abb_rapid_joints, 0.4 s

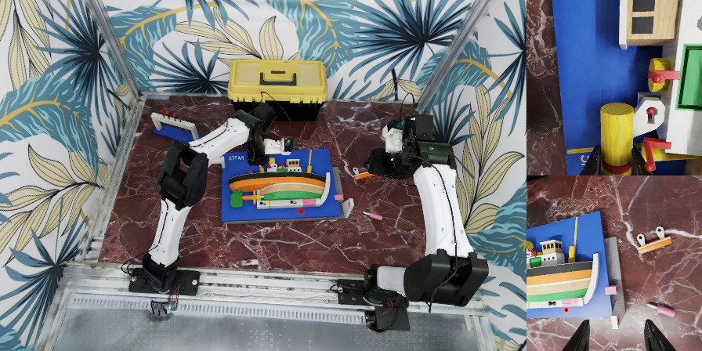R joints -3 73 76 -65 -13 4, 300 -280 224, 43 21 -88, -2 -97 -25, 43. L joints -31 126 106 -56 6 52, 405 37 63, 13 -22 -97, -99 -11 -11, 23. Camera -179 10 979, 50 2 -87, 5 -100 1
T_ROB_R: MoveAbsJ [-3.3,73.4,75.7,-65.1,-13.3,4.2], vmax, fine, tool0;
T_ROB_R: g_MoveTo 43.4;
T_ROB_L: MoveAbsJ [-31.5,125.9,105.8,-55.8,6.1,51.9], vmax, fine, tool0;
T_ROB_L: g_MoveTo 23.0;

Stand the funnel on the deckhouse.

T_ROB_R: g_MoveTo 42.6;
T_ROB_L: MoveAbsJ [-31.3,126.1,103.2,-53.3,5.7,52.1], vmax, fine, tool0;
T_ROB_L: g_MoveTo 0.0;
